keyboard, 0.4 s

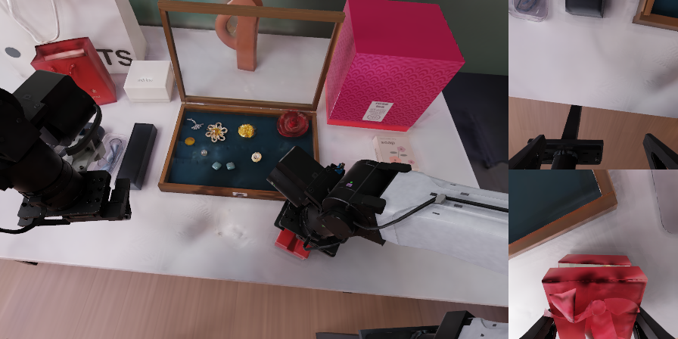R 106 510 168, -7 98 19, 88 15 -46, 67. L -248 421 158, 0 100 0, 100 0 8, 94. Camera 553, 2 86 51, 100 -3 0

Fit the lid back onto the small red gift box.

R> a1 f8 w3 k7 l3 x11
